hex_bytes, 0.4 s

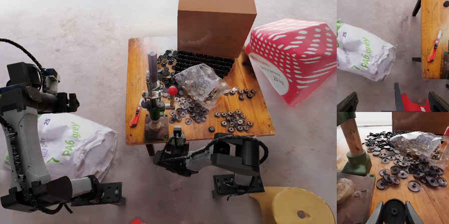R 32 830 350, 4 23 97, 100 -3 -4, 29. L -389 595 358, -4 89 45, 100 0 9, 93. Camera 896, -1 88 48, 100 1 0

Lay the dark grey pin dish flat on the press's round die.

7EF56F830A4A89478CFFF800800800800800800000
